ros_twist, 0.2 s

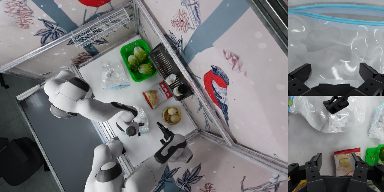R 459 -310 170, -15 69 -71, -1 71 70, 50. L 278 -211 30, 2 -1 -100, -90 43 -3, 85. Camera 430 -113 1177, 4 8 -100, 86 -51 0

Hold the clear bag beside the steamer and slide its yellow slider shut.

right_twist: {linear: {x: -0.006, y: 0.011, z: -0.010}, angular: {x: 0.00, y: 0.00, z: -0.01}}
right_gripper: {position: 0.049}
left_twist: {linear: {x: 0.047, y: 0.138, z: -0.001}, angular: {x: -0.02, y: 0.00, z: 0.55}}
left_gripper: {position: 0.085}
